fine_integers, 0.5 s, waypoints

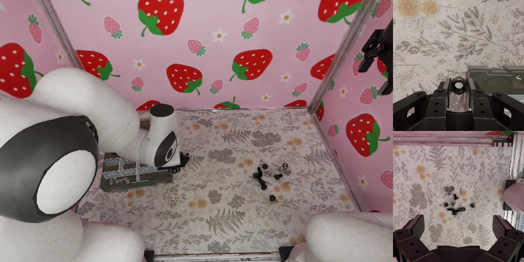R 321 -385 519, 0 0 -100, -100 -1 0, 85. L 333 151 103, 0 0 -100, -12 99 0, 19. Camera -114 53 866, 64 0 -77, -2 -100 -2
32119,-38532,51889,22297,-22067,3,8495,33335,15060,10341,1820,-31355,58,1939

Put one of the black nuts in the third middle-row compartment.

32116,-38540,51899,22307,-22077,15,8500,40970,27674,9683,1946,-31342,58,0
